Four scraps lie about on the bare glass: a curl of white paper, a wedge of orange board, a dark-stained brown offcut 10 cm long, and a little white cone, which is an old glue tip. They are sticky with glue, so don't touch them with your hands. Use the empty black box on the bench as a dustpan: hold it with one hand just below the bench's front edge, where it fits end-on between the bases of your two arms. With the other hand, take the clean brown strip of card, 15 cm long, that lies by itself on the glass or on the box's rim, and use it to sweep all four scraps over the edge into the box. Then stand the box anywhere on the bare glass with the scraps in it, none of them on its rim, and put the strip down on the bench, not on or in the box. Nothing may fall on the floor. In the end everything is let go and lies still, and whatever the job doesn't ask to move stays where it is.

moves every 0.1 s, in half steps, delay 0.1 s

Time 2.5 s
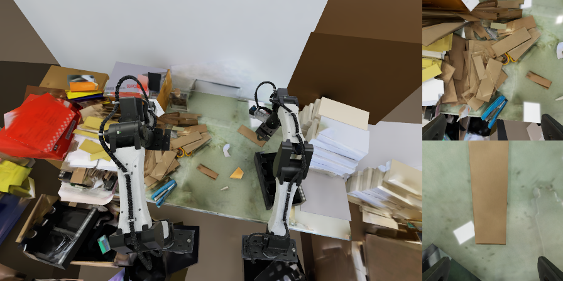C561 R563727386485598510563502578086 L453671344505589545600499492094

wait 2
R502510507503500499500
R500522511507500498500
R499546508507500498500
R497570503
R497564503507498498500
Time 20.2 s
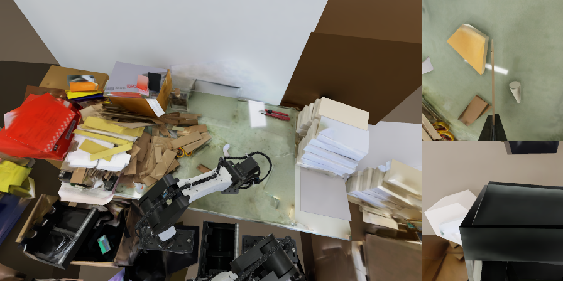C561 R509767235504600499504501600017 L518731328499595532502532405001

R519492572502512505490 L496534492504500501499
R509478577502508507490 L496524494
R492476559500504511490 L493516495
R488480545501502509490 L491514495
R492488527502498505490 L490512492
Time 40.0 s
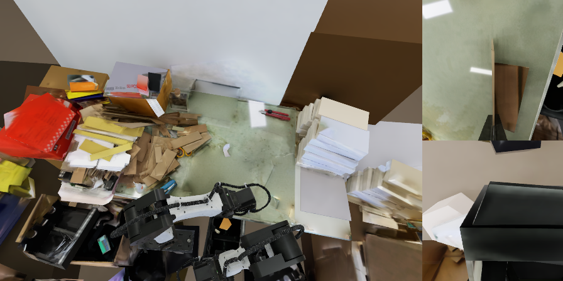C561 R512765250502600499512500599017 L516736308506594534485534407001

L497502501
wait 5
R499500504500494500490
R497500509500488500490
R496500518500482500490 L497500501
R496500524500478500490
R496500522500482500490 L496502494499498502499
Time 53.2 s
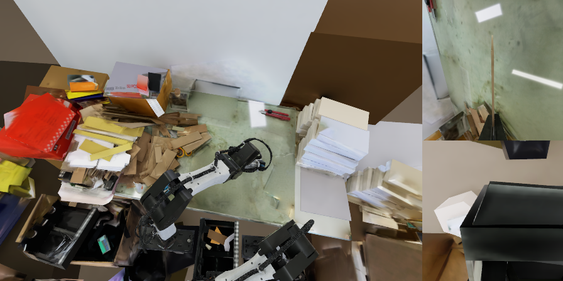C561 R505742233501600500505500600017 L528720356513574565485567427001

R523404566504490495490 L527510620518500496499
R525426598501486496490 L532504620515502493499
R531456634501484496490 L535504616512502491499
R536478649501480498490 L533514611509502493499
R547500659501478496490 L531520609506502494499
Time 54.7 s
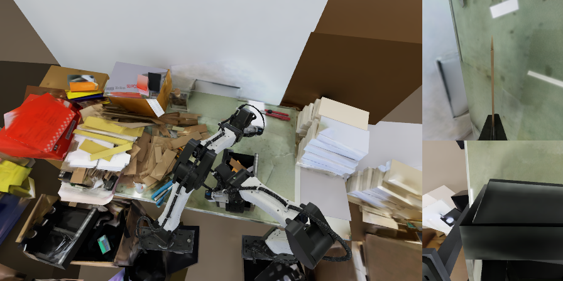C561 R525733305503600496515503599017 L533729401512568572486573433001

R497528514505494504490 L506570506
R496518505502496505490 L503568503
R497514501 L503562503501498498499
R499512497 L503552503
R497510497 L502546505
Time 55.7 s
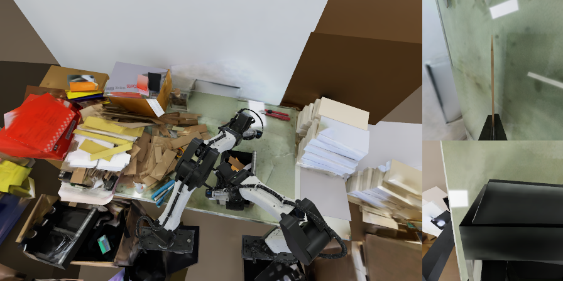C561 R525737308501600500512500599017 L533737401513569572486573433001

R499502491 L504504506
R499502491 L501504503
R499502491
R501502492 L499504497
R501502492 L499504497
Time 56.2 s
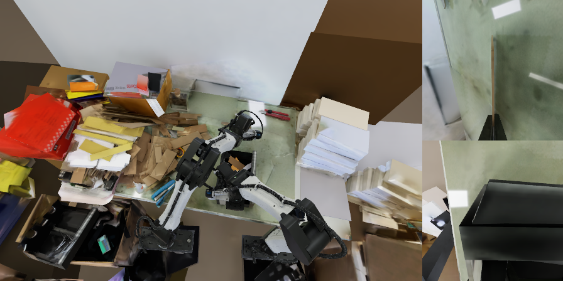C561 R525737308501600500512500599017 L534738402513567573487574434001

R501502492 L499504497
R501502492 L499504497
R501502492 L499504497
R500502494 L499504497
R500502494 L499504497
R500502494 L499504497
R501502492498498499533 L499504497497500501523
R501502492498498499533 L498504495497500501523
R505494493497500497526 L493496483494500504517
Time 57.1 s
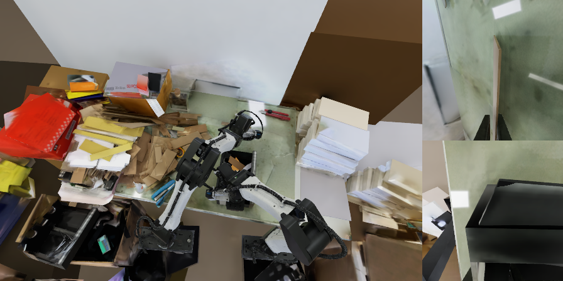C561 R525738306500600498511502599036 L534738402513567573488574434015

R502480507 L491480471494502504500
R507452511504500495500 L486454450485502507500
R509428510504498495500 L482424436476502508500
R526394516505496498500 L480374438462502512500
R543372517507494498500 L490326450454502509500
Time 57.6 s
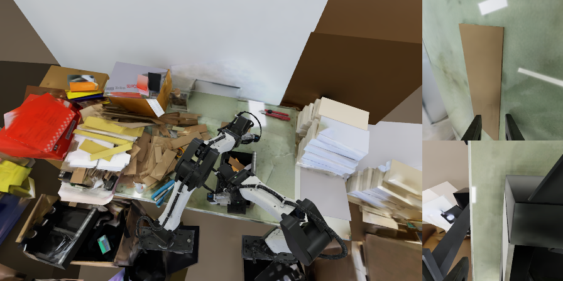C561 R527735303503600492510508599049 L529741395508577564484564425024

R568366524509496499500 L512300491473502499500
R581372523509496499500 L515318505487502493500
R571398521510500497500 L496418486485502501500
R555420519511500498500 L483494475480502510500
R531448515512498496500 L480528474481502512500
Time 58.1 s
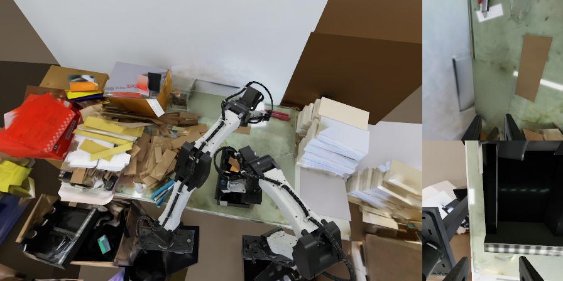C561 R537715308499600494512506599049 L535708398512580559487560421024

R519462513512498496500 L489512483489502507500
R512470515512500496500 L496486494
R508470518514502496500 L498476499
R508470520516502497500 L499476502
R507470522516502497500 L501476503
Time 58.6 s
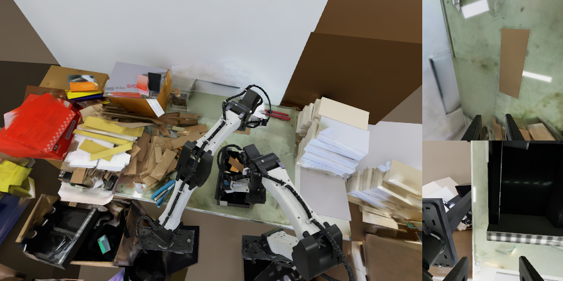C561 R539713307499600492510508599049 L533713395508585551484552416024

R508474518514502496500 L501478503
R511486512510502495500 L502482501
R509496505504502495500 L502484501
R506500502 L499484502
R503500503 L500486500
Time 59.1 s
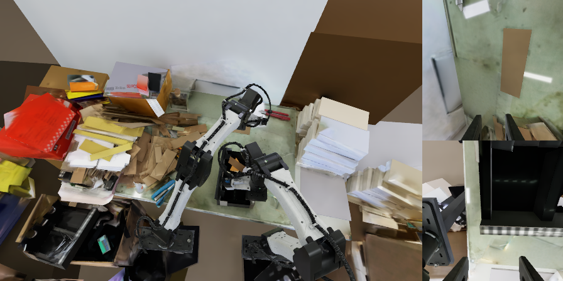C561 R540709309500600498510502599049 L533712395508585552484553416024

L500486500
L500486500
L500488500
L500488500
L500488500
L500492500
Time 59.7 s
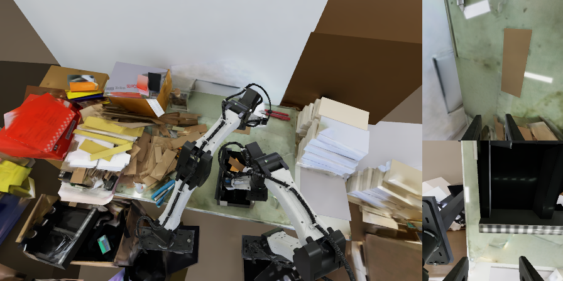C561 R540709309500600499511501599049 L533711395509585552484553417024

hold
hold
hold
hold
hold
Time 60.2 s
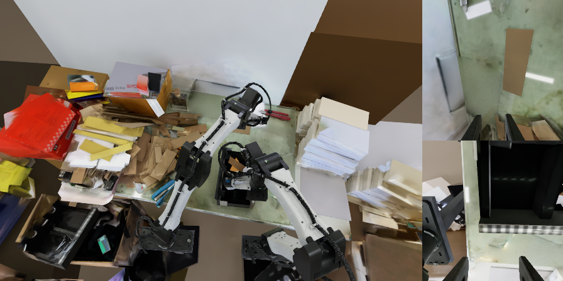C561 R540709310500600499511501599049 L533710395509584553484554417024

hold
hold
hold
hold
hold
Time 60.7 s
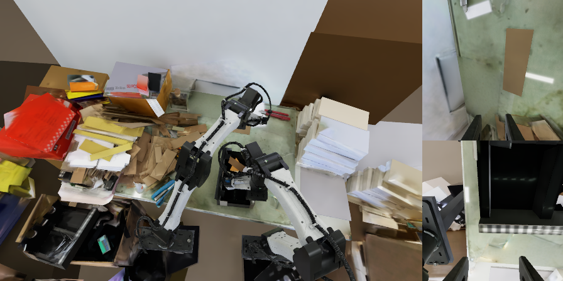C561 R540709310500600499511501599049 L533710395509584553484554417024

hold
hold
hold
hold
hold
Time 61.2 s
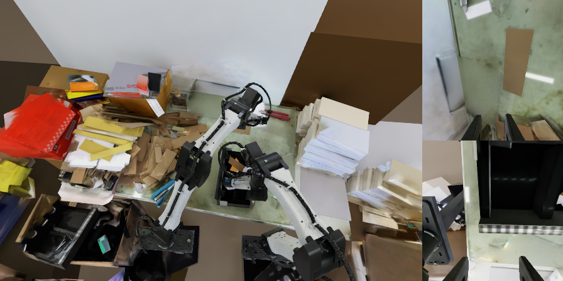C561 R540709310500600498511502599049 L533710395509584553484554417024

done
